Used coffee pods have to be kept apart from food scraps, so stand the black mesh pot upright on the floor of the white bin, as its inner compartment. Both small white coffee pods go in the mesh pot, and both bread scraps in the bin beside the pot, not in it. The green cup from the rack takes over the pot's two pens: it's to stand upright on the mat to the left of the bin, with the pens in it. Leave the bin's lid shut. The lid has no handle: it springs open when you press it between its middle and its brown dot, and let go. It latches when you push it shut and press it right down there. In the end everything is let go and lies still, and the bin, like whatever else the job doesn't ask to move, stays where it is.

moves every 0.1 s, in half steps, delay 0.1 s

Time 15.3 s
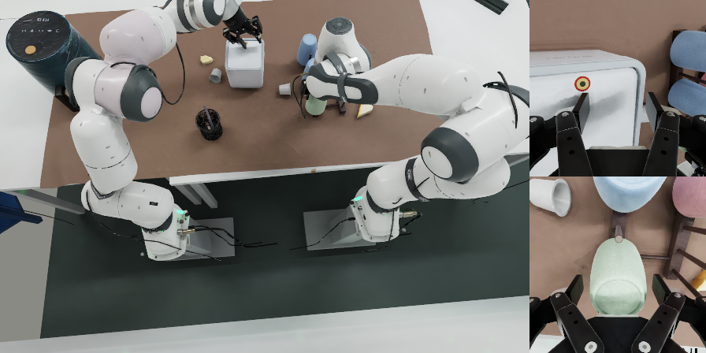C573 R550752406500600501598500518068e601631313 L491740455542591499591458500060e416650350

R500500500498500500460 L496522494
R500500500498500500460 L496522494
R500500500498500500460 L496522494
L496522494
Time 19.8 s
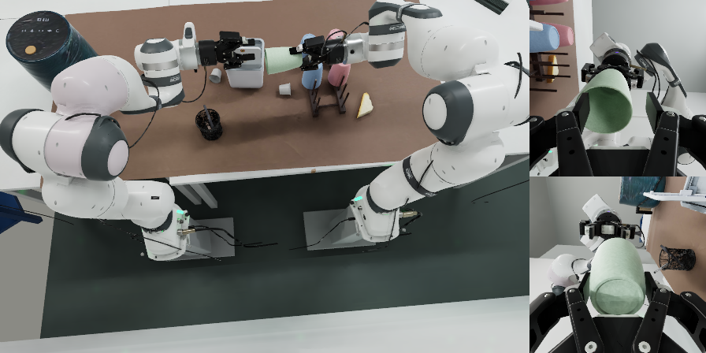C573 R518704413401501486500600506067e606632330 L496699415599503512503400503060e408632309

R493518518 L534482476506500494500
R495518514 L537482485506500496500
R495514510 L533486490506500498500
R498506506 L531490494508500501500
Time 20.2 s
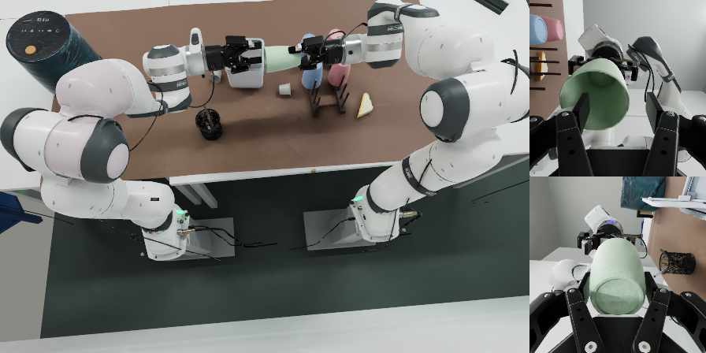C573 R517707415401500487499600506067e605632331 L501698413599500511500400503060e408632309

L526490500508500501500
R500496500 L526490502506500500500
R502496500 L526492504506500500500
R502496498 L526494506
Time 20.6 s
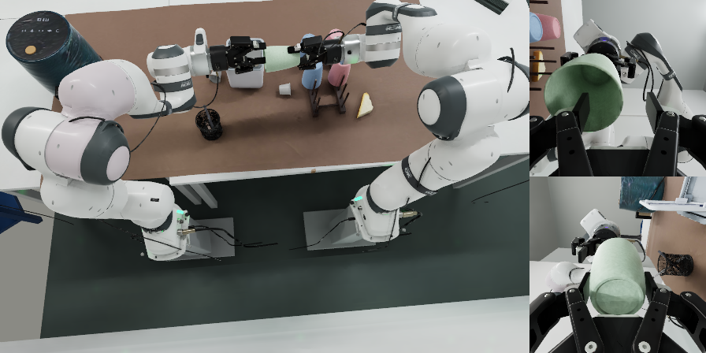C573 R517707415401500488500600506067e604632332 L504698412599500511500400503060e409632309

R502496496 L528496506
R502496496 L522496506
R502496496 L518498505
R502496496 L512498505
